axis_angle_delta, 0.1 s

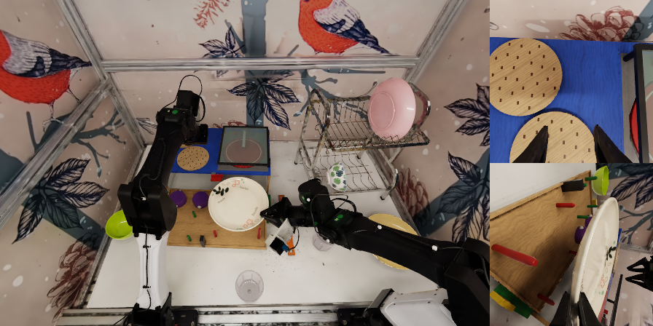R 271 0 157, 30 81 -51, 21 46 86, 6. L 553 237 224, 55 0 -83, -2 -100 -1, 44. Camera -48 61 797, 64 0 -77, -1 -100 -1

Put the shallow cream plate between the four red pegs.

right position: -0.1 0.2 -2.7; rotation: -0.48 0.85 0.21 2.3; gripper: 0.0
left position: 0.0 0.0 0.0; gripper: 4.4
